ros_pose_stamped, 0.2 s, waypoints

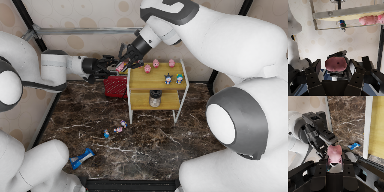R 416 40 436, -26 71 -66, -12 -70 -70, 22. L 422 60 424, -17 -98 9, 98 -16 9, 60. Camera -137 -69 892, 64 1 -77, 2 -100 0
right_pose: {position: {x: 0.4163, y: 0.0400, z: 0.4360}, orientation: {x: -0.911, y: 0.005, z: 0.146, w: 0.387}}
right_gripper: {position: 0.0217}
left_pose: {position: {x: 0.4219, y: 0.0601, z: 0.4244}, orientation: {x: 0.534, y: 0.412, z: -0.542, w: 0.501}}
left_gripper: {position: 0.0597}

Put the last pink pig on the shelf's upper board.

right_pose: {position: {x: 0.4146, y: 0.0389, z: 0.4370}, orientation: {x: -0.911, y: 0.005, z: 0.147, w: 0.386}}
right_gripper: {position: 0.0002}
left_pose: {position: {x: 0.4255, y: 0.0957, z: 0.4127}, orientation: {x: 0.543, y: 0.411, z: -0.540, w: 0.495}}
left_gripper: {position: 0.0594}
